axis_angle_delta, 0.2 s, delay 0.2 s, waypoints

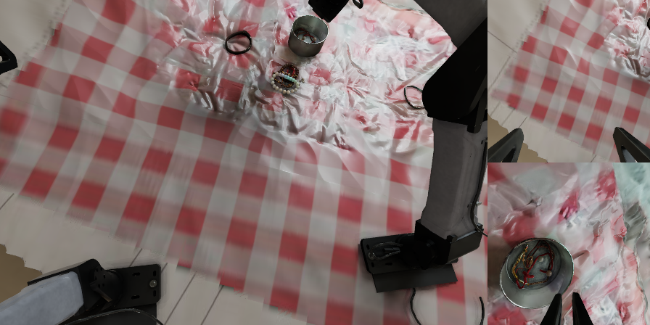R 575 -207 116, 52 -10 -85, 58 -69 44, 12. L 277 351 309, 48 1 -88, 0 -100 -1, 92. Camera 48 73 547, 32 -9 -94, -11 -99 6

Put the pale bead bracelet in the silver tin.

right position: -7.6 3.9 -1.0; rotation: 0.27 0.76 0.60 11.3; gripper: 1.2
left position: 0.0 0.0 0.0
